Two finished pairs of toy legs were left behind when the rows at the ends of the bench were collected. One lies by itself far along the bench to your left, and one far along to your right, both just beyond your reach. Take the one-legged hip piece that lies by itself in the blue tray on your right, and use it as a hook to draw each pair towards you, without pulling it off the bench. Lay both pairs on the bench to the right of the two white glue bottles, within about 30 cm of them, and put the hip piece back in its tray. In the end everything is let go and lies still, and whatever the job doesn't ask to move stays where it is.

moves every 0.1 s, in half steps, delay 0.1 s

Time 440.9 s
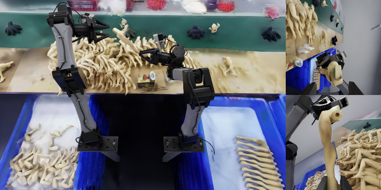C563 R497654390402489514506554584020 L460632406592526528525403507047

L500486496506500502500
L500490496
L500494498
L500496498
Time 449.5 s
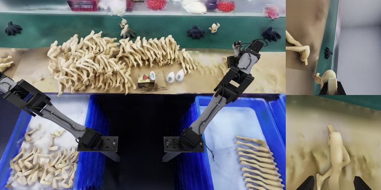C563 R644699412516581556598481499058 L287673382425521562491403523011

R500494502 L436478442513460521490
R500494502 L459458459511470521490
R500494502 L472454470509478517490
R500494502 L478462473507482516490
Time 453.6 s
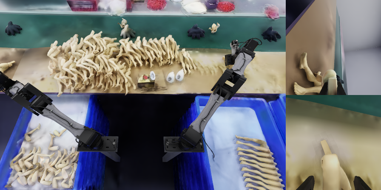C563 R648708423517580557598480499058 L276692380408514537497405530011

R502510496 L608476535498524504490
R500508496 L610476523498524504490
R500508498 L609476511498522504490
R498508498 L608476503498522504490
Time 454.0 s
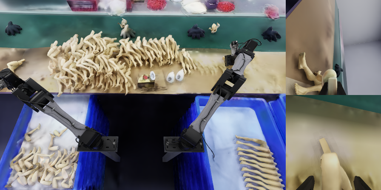C563 R648709423518581556598480497058 L291692383411515543499405530011

R498506498 L602476499500518504490
R498506498 L598476500500516504490
L580474503500512504490
R502496502 L565474506500510506490
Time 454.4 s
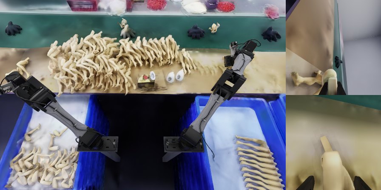C563 R648710423517581555598481498058 L305692380414515548500405530011

R502494502 L543474507500508506490
R502494502 L528474506500506506490
R502496502 L522472507498506504490
R500496502 L520472507498506504490
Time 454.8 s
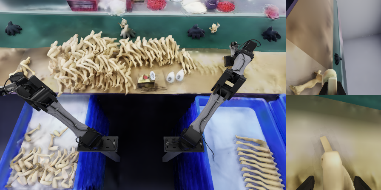C563 R648710423517581556598481498058 L309692380414514549501405530011

R502496502 L520474507498506504490
R500496502 L520472507498506504490
R500496500 L518474507500506504490
R500496500 L510478505
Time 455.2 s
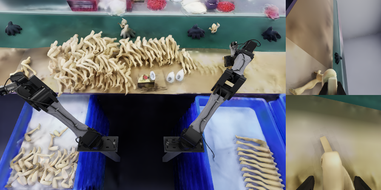C563 R648710423517581556598481497058 L310691381415515550502405531011

L504486504
L500494500
hold
hold
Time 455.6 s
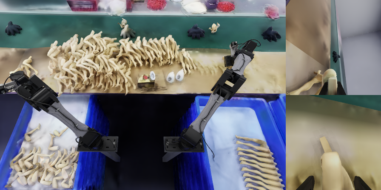C563 R648710423517581556598481497058 L311689381415513552504405531011

L490496505498504498490
L481490511498506498490
L462478527494514496490
R500494500 L444466540492522497490
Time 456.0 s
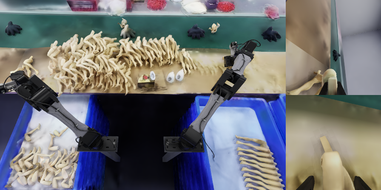C563 R648710423517581556598481498058 L311689383417514554504405531011

R500494500 L445476554490518495490
R502494500 L458514559483512489490
R502494500 L481570575479504481490
R502492502 L495604584474498476490
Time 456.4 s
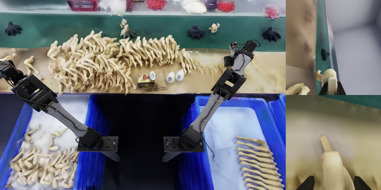C563 R648711423517581556598481498058 L304672391421508561513405529011

R502494500 L506608586476500475490
R502492502 L503592572479502481490
R502494502 L486574525481518487490
R500494502 L473564488485534491490
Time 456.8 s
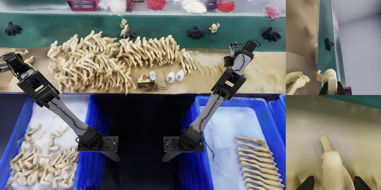C563 R648711423517581556598481497058 L309678407427517566509407534011

R502494502 L467562462488552493490
R500494502 L469558454490564493490
R500494502 L484556467492562495490
L501556486492556493490
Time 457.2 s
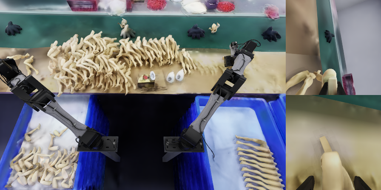C563 R648710423517581556598481497058 L303679400442519579516408535011

L514558505493540490490
L517560517493526490490
L513560515493516490490
L503560510493508490490
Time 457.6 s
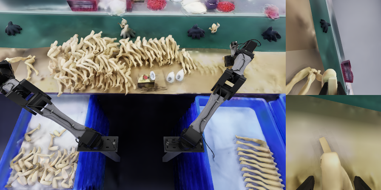C563 R648710423518581556598480497058 L304679398457519588523408531011

L499562508493506488490
L494562506493504488490
L496558504493502488490
L498552500493500488490
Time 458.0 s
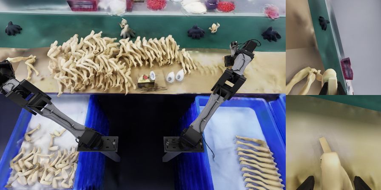C563 R648710423518581556598480497058 L304680399460519589524408531011

L500540498493498490490
L498534494493498492490
L498534494493498492490
L498532496493498492490
